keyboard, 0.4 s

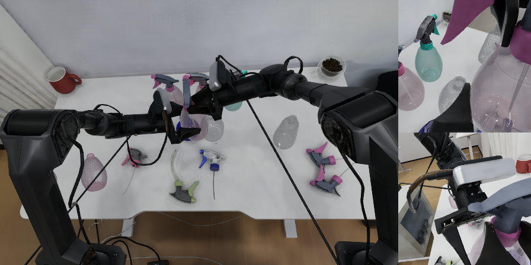R -74 576 392, -95 32 -6, 1 21 98, 29. L -82 643 381, 90 37 23, 31 -16 -94, 75. Camera 850, -8 88 47, 100 10 0

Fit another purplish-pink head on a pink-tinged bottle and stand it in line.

R> d1 f2 i1 l1 x29 L> a1 w1 x40
